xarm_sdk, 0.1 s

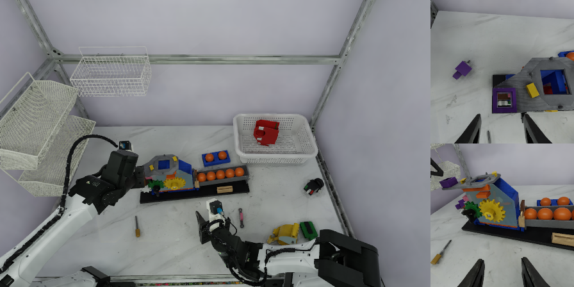R 215 -18 142, 85 47 -23, 44 -88 -17, 41. L 324 217 217, 71 5 -70, 8 -100 1, 45. Camera -120 -41 891, 65 -2 -76, -2 -100 1
right.set_servo_cartesian([214.8, -17.6, 142.3, -143.9, -73.1, -8.4])
right.set_gripper_position(371)
left.set_servo_cartesian([324.0, 217.2, 217.2, 179.4, -45.5, 5.2])
left.set_gripper_position(413)

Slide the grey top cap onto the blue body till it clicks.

right.set_servo_cartesian([214.8, -17.8, 142.1, -143.6, -73.2, -8.7])
right.set_gripper_position(382)
left.set_servo_cartesian([323.6, 217.1, 225.0, 178.5, -46.4, 5.9])
